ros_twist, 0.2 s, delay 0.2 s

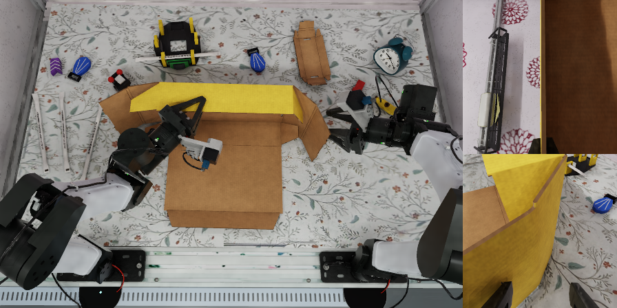R 317 -216 125, 35 83 -44, 91 -41 -5, 51. L 337 72 179, 75 -66 1, 1 0 -100, 3. Camera -6 11 867, 31 -1 -95, 1 -100 1

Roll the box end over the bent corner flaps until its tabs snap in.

right_twist: {linear: {x: -0.018, y: 0.091, z: -0.001}, angular: {x: 0.02, y: 0.02, z: -0.04}}
right_gripper: {position: 0.055}
left_twist: {linear: {x: 0.000, y: 0.000, z: 0.000}, angular: {x: 0.00, y: 0.00, z: 0.00}}
left_gripper: {position: 0.000}
